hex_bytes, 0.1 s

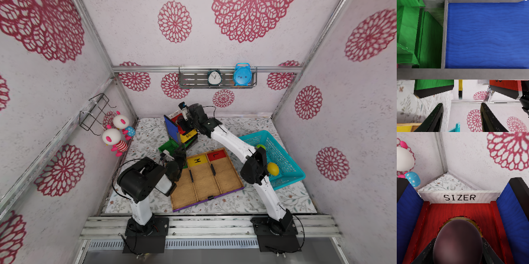R -96 564 557, -62 49 62, 71 1 70, 52. L -89 669 435, 20 1 98, 1 -100 1, 50. Camera 800, 0 77 64, 100 0 0

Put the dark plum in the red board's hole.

7E68038158058038097B680080080080080080075F
